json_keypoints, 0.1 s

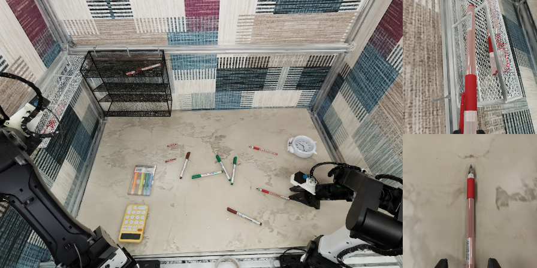R 236 -300 62, 27 69 -67, 93 -38 -1, 32. L 257 514 451, 69 47 -55, -14 -66 -74, 13. Camera -113 56 880, 63 -1 -78, -3 -100 -1
{"right": {"points": [203.2, -382.2, 142.5, 212.0, -290.1, 61.7, 260.1, -309.6, 61.4]}, "left": {"points": [173.5, 458.1, 517.0, 254.3, 503.3, 438.9, 258.8, 524.9, 462.8]}}

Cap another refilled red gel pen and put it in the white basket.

{"right": {"points": [202.7, -381.6, 144.0, 212.2, -289.5, 63.5, 260.1, -308.9, 63.6]}, "left": {"points": [184.7, 479.7, 521.3, 255.4, 534.3, 440.6, 259.2, 547.4, 455.3]}}
